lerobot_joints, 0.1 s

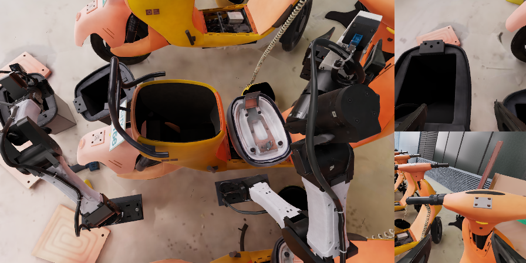R joints 12 63 97 -23 54 -27, 261 -342 1012, 74 -66 13, -67 -68 29, 71. L joints 28 139 98 -3 2 9, 550 547 449, 66 32 -69, 35 -93 -10, 79. Camera 51 2 1321, 24 -11 -96, -15 -98 8
{"right_j1.pos": 11.7, "right_j2.pos": 62.9, "right_j3.pos": 97.0, "right_j4.pos": -22.5, "right_j5.pos": 53.6, "right_j6.pos": -26.6, "right_grip.pos": 78, "left_j1.pos": 27.8, "left_j2.pos": 138.6, "left_j3.pos": 98.4, "left_j4.pos": -3.4, "left_j5.pos": 1.9, "left_j6.pos": 9.1, "left_grip.pos": 86}

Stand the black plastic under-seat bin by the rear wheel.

{"right_j1.pos": 11.7, "right_j2.pos": 62.9, "right_j3.pos": 97.0, "right_j4.pos": -22.5, "right_j5.pos": 53.6, "right_j6.pos": -26.6, "right_grip.pos": 79, "left_j1.pos": 27.9, "left_j2.pos": 129.0, "left_j3.pos": 87.5, "left_j4.pos": -3.7, "left_j5.pos": 3.7, "left_j6.pos": 7.4, "left_grip.pos": 87}
